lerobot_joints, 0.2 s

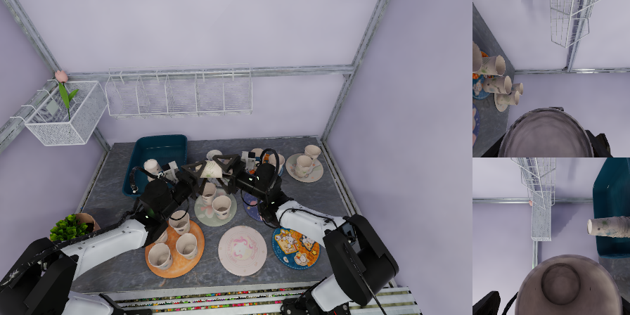R joints 28 90 48 43 -27 90, 377 -16 265, 58 82 1, 1 1 -100, 92. L joints -34 88 43 45 6 -90, 380 29 254, 77 -64 0, 0 1 100, 58. Camera -63 -49 818, 65 -4 -76, -6 -100 0
{"right_j1.pos": 28.3, "right_j2.pos": 89.8, "right_j3.pos": 48.2, "right_j4.pos": 42.6, "right_j5.pos": -26.6, "right_j6.pos": 89.7, "right_grip.pos": 99, "left_j1.pos": -34.0, "left_j2.pos": 87.6, "left_j3.pos": 43.2, "left_j4.pos": 45.0, "left_j5.pos": 6.1, "left_j6.pos": -90.2, "left_grip.pos": 63}

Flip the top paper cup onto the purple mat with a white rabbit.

{"right_j1.pos": 27.9, "right_j2.pos": 91.6, "right_j3.pos": 48.8, "right_j4.pos": 43.0, "right_j5.pos": -27.4, "right_j6.pos": 89.6, "right_grip.pos": 69, "left_j1.pos": -33.9, "left_j2.pos": 87.4, "left_j3.pos": 43.2, "left_j4.pos": 44.9, "left_j5.pos": 6.6, "left_j6.pos": -90.1, "left_grip.pos": 51}
